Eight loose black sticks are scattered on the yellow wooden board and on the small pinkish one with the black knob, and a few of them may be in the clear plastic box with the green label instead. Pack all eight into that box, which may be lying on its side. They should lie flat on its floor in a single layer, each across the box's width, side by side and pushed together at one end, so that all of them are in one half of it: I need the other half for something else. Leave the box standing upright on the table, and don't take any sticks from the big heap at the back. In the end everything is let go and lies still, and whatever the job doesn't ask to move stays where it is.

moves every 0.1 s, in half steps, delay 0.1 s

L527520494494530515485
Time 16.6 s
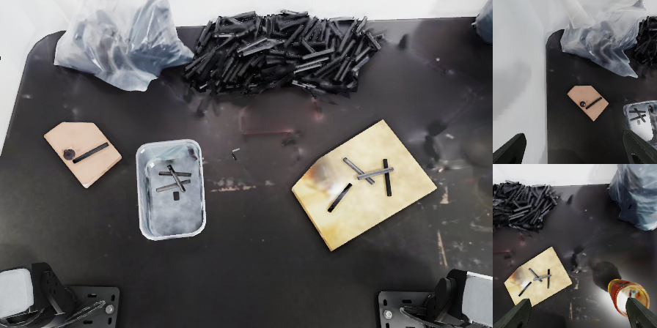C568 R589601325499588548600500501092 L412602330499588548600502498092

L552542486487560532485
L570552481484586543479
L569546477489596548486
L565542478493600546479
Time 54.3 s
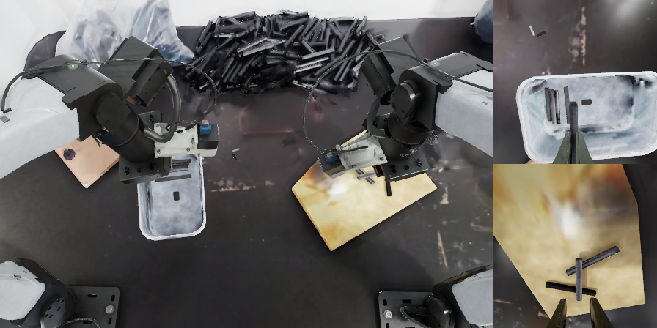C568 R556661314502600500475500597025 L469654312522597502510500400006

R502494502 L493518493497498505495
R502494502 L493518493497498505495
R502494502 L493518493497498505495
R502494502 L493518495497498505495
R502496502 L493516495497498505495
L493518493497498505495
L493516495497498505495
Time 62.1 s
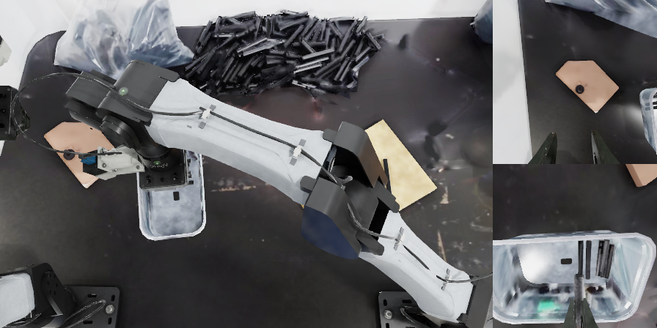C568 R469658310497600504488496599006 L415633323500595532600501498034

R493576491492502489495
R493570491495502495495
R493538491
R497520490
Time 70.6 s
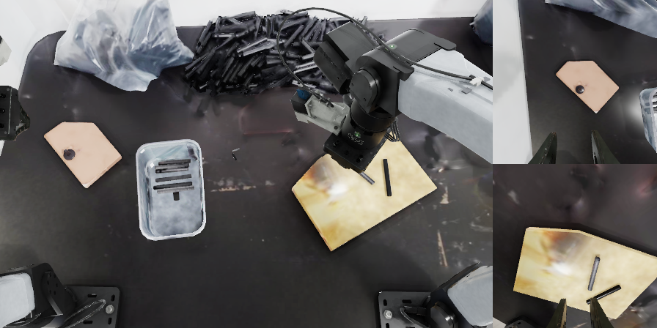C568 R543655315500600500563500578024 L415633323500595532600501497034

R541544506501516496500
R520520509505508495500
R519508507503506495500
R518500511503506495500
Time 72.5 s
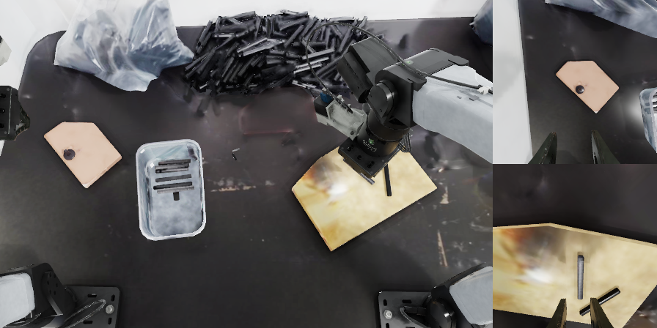C568 R549662316500600501570499571024 L415633323500595532600501497034

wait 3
R505524503498500498500
R507552503495500497500
R508556499493500495500
R509550491491498493500
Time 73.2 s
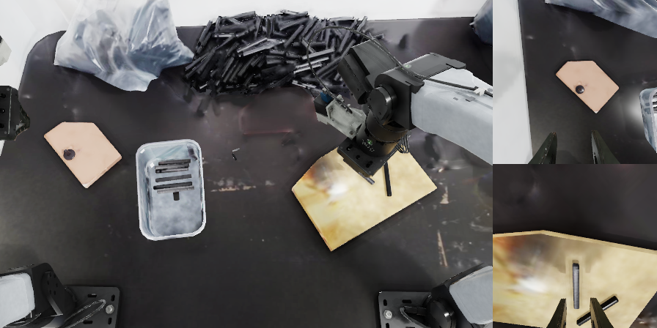C568 R550666318500600503571498570024 L415633323500595532600501497034

R505528493493498497500
R503516495
R501512496
R501512496
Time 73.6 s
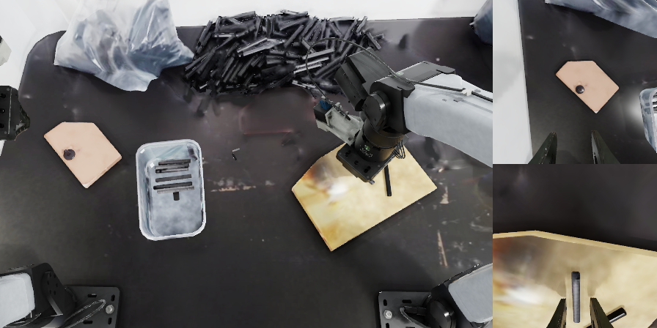C568 R550669317501600501571498570024 L415633323500595532600501497034

R501512496
R501512496
R501512496
R501512496
R501508496
R500504498
hold
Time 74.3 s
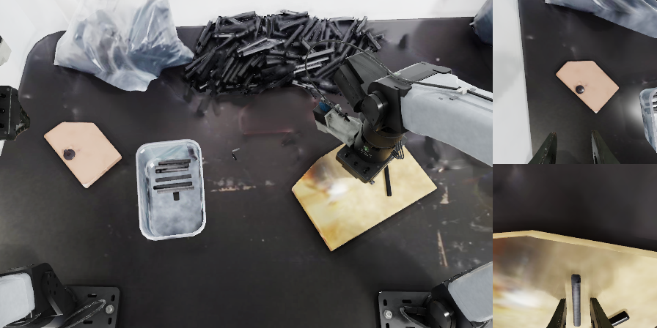C568 R551670317502600499571499570024 L415633323500595532600501497034

hold
R500502498500498500475
R500502498500498500475
R500500498500498500493
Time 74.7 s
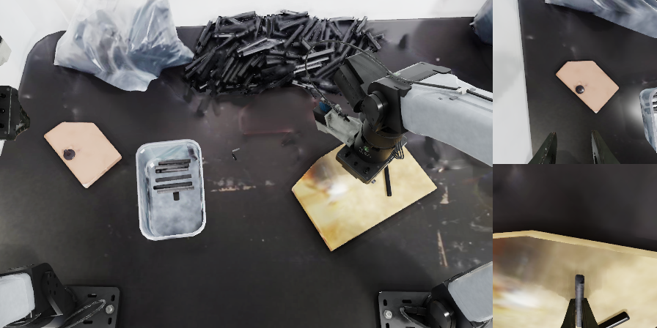C568 R551670317502600499571499570007 L415633323500595532600501497034

R500500498500498500495
R500500498500498500495
R500500498500498500495
R490450503500494500495
R481398509498490500495
R434378516505472503495
R390382521514456510495
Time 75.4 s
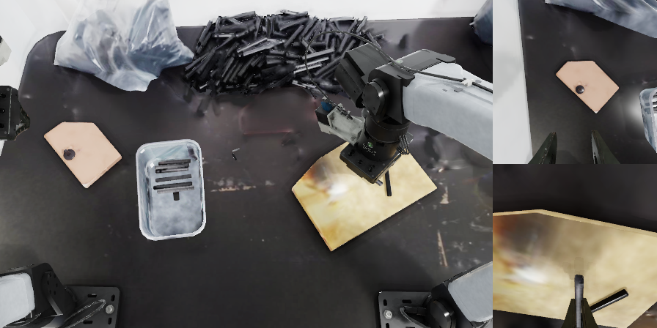C568 R551663315505600493570501571006 L415633323500595532600501497034

R358420495511442508495
R348454485505438505495
R345478477500440502495
R344482475500444502494
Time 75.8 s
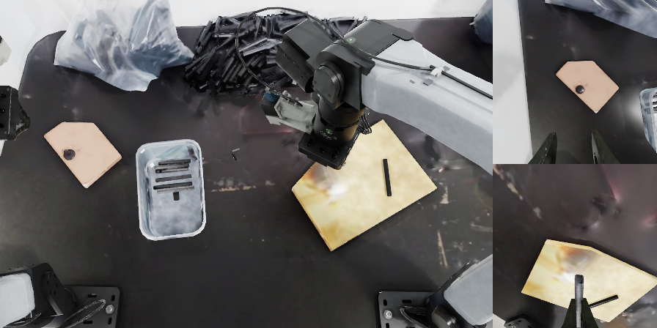C568 R529652315504600499546499589006 L415633323500595532600501497034

R342480475501448504494
R341476476501450506495
R340478474503454510494
R340480470506456513495
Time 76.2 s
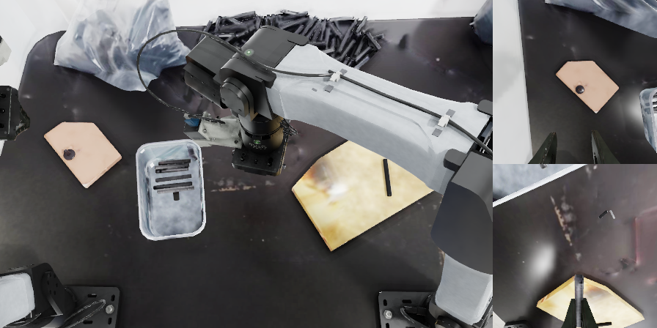C568 R504651312504600500519499598006 L415633323500595532600501497034

R339480466509458517495
R341482466509460521495
R366506468506468515494
R393528472502474510495
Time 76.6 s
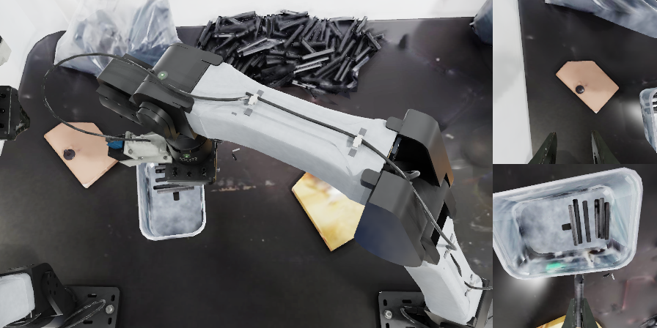C568 R478649309495600505498495600006 L415633323500595532600501497034

R438540477498482500495
R469540482495488495495
R483516484495492497494
R484498486498494502495
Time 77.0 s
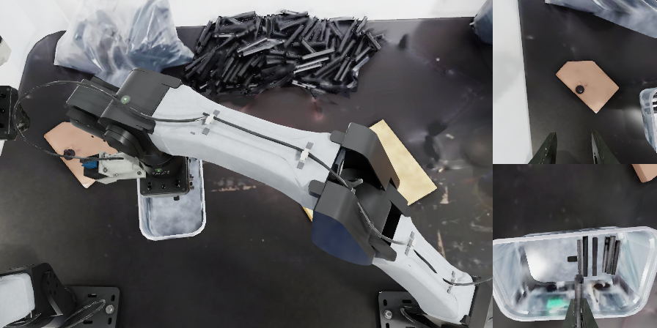C568 R470658307497600504491496599006 L415633323500595532600501497034

R482488487499496504494
R483486484499496504495
R484488486499496504494
R485492484499496504495
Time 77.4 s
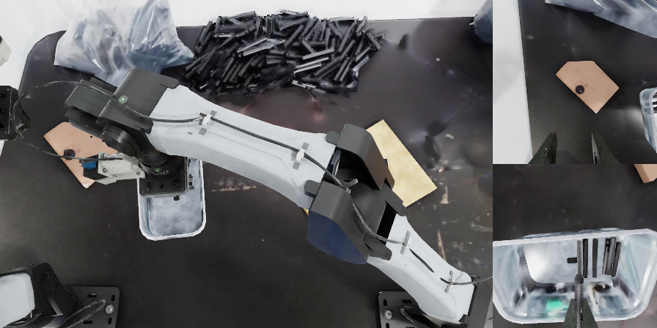C568 R470658307497600504491496599006 L415633323500595532600501497034

R485492484499496504494
R487492484
R489492483
R489492483
R489492483
R489492483
R489492483
R489492483
R490492487
R493492491
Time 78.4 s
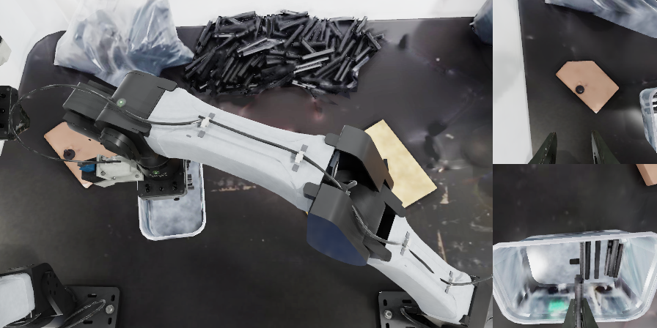C568 R469658306497600504490496599006 L415633323500595532600501497034

R493492493
R493492493
R493492493
R493492493
R493492493
R493492493
R493492493
R493492493
R493492493
R491528495495498497495
R490562500492498489495
R492578499492496489495
R495578497495498493495
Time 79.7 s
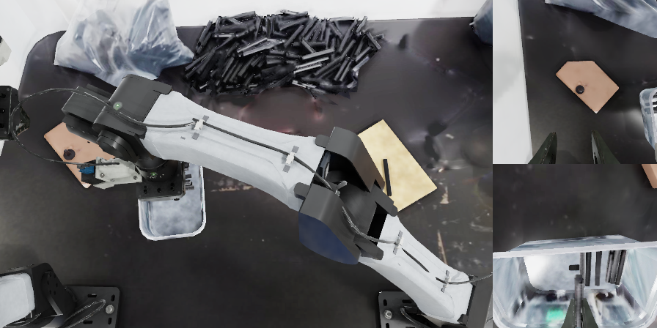C568 R468663306500600502489498599006 L415633323500595532600501497034

R499546496
R503526495
R503514495
R501506496
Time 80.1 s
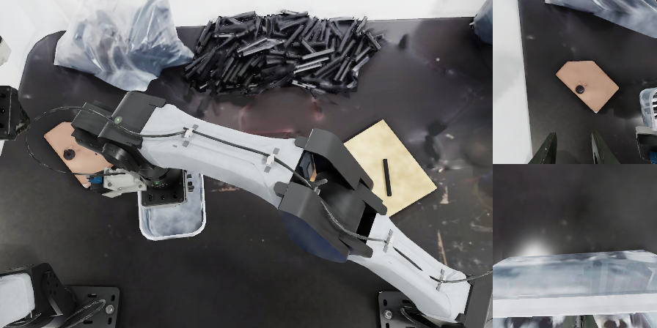C568 R468671306502600501489499599006 L415633323500595532600501497034

R501502496
R499502496
R499502496
R499502496
R499502496
hold
R499502496
R499502496
R499502496
R499502496
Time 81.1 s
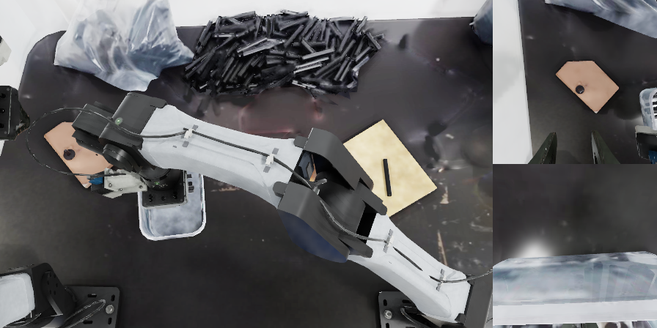C568 R468671306502600501489499599006 L415633323500595532600501497034

hold
hold
hold
R500500500500498500514
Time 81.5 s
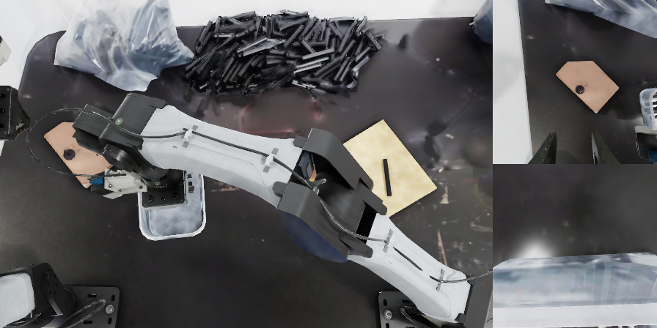C568 R468672306502600500489500599006 L415633323500595532600501497034

R500498500500498500508
hold
hold
hold
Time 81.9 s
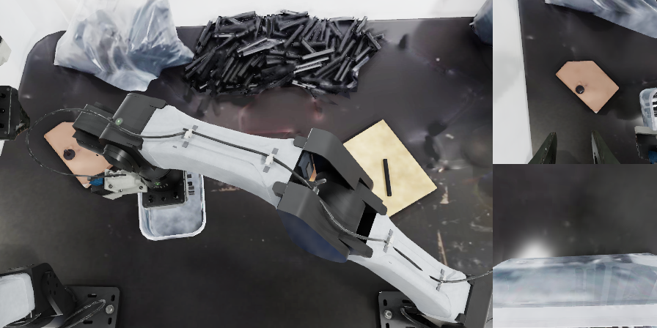C568 R468672306502600500488500599014 L415633323500595532600501497034

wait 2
R492444503503502508500
R484388504506504515500
R510356511509520521500
R541350514510536525500
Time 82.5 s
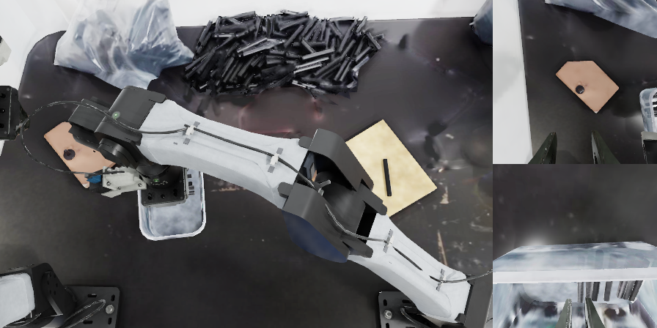C568 R469665306502600501488500599014 L415633323500595532600501497034

R601388515501554508506
R639424519495564493506
R660464530495574491507
R666488529497578494500
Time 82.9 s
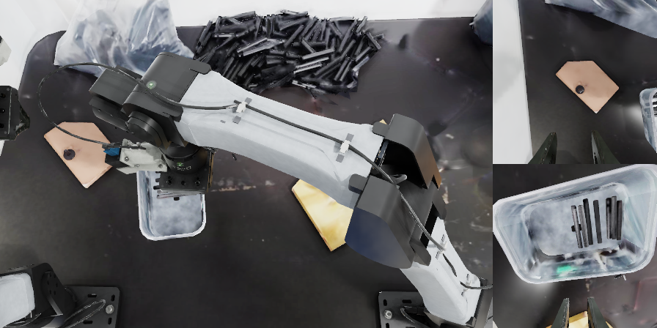C568 R484651306502600500509500600020 L415633323500595532600501497034

R663486524504582501505
R661478522507584505500
R661476522509588507500
R661484524509592505500
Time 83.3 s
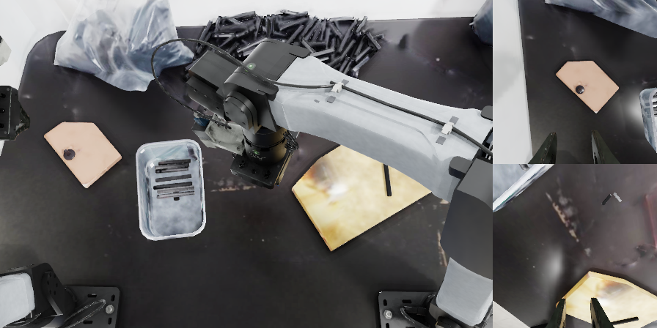C568 R512652309505600497547501588025 L415633323500595532600501497034

R661490522509596503500
R661492520509600503500
R661494520508606501500
R661498520510612500500
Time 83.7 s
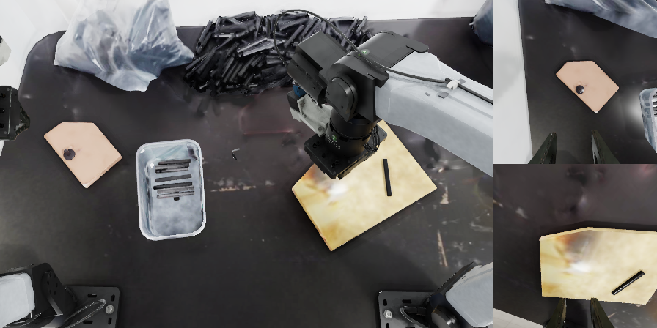C568 R540653311503600496583500555025 L415633323500595532600501497034

R632522518510600500500
R605546512508586499500
R563548504504554497500
R534540499502532498500
